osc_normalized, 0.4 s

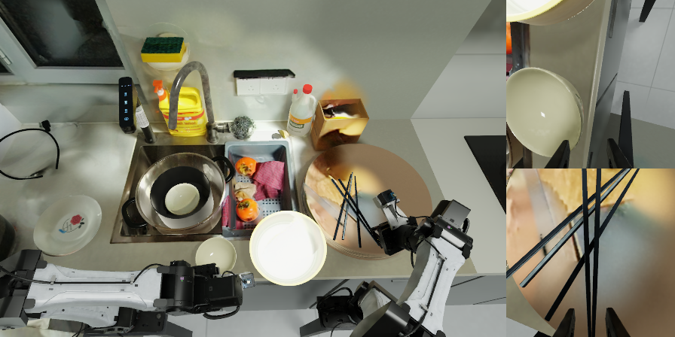R 189 -371 317, 51 20 -84, 37 -93 0, 28. L 68 73 277, 33 -16 -93, -94 -14 -31, 34. Camera -89 -13 1059, 54 -2 -84, -2 -100 1

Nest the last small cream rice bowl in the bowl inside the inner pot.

[0.000, 0.000, 0.000, 0.000, 0.000, 0.000, 0.40, 0.000, -0.001, -0.005, -0.002, -0.007, -0.001, 0.28]
